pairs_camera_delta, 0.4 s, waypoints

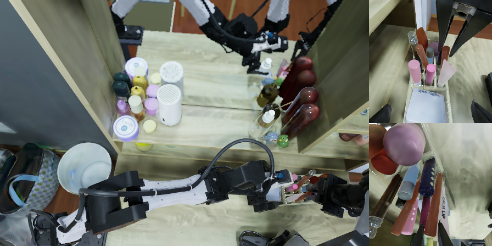R 368 208 774, -33 22 92, -31 89 -32, 15. L 267 189 783, 86 17 47, 7 89 -45, 91. Camera 896, 1 -40 -92

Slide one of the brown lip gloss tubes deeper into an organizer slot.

R: position x=+1 y=+6 z=-2 rotation rx=-2.1 ry=+0.8 rz=+0.1 grip=-7 | L: position x=+0 y=+0 z=+0 grip=+1
